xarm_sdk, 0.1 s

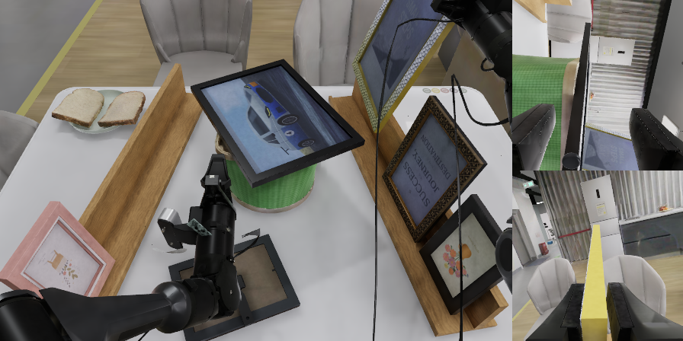R 659 -335 425, 99 7 7, 9 -97 -22, 14. L 437 71 203, 100 0 1, -1 2 100, 59. Camera 3 6 706, 67 1 -75, 0 -100 -1
right.set_servo_cartesian([659.1, -334.6, 425.3, -72.7, -76.7, -102.6])
right.set_gripper_position(138)
left.set_servo_cartesian([436.5, 71.0, 203.4, 89.6, 1.4, 90.3])
left.set_gripper_position(606)

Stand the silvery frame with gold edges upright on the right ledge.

right.set_servo_cartesian([662.9, -318.7, 397.4, -92.0, -81.0, -80.1])
right.set_gripper_position(6)
left.set_servo_cartesian([437.4, 66.8, 192.2, 90.1, 0.0, 90.2])
left.set_gripper_position(616)
